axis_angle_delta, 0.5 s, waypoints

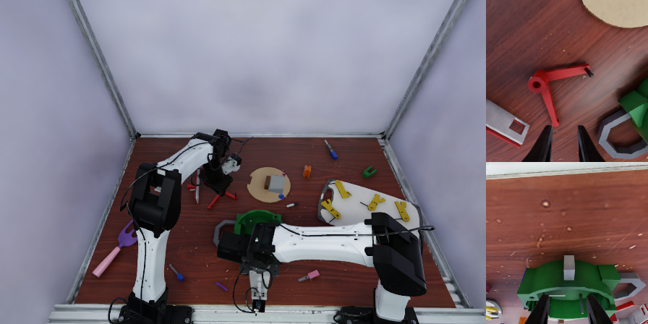R 131 17 86, 25 -2 -97, 6 100 -1, 33. L 392 151 77, 3 -8 -100, -65 -76 4, 27. Camera -155 47 862, 66 2 -75, 1 -100 -2

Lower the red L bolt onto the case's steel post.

right position: 0.0 0.1 0.4; rotation: 0.90 -0.36 0.23 1.0; gripper: 3.4
left position: 1.6 1.2 -1.8; rotation: 0.39 0.20 0.90 9.2; gripper: 2.7
